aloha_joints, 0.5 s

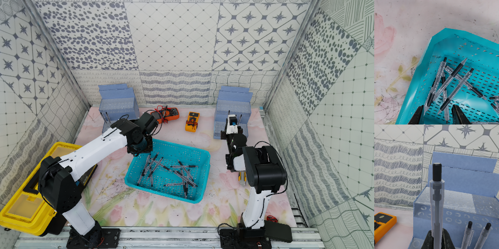R joints 4 110 40 73 0 -6, 494 -278 167, 100 5 4, 5 -99 11, 9. L joints -35 99 88 -65 -16 -40, 330 132 159, 32 8 -94, 13 -99 -4, 32. Camera -115 -67 888, 63 0 -78, 0 -100 1
[-0.616, 1.732, 1.538, -1.134, -0.276, -0.699, 0.35, 0.067, 1.919, 0.697, 1.281, 0.002, -0.108, 0.09]

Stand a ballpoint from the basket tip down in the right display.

[-0.636, 1.819, 1.613, -1.291, -0.123, -0.725, 0.35, 0.037, 2.047, 0.751, 1.491, 0.032, -0.069, 0.00]
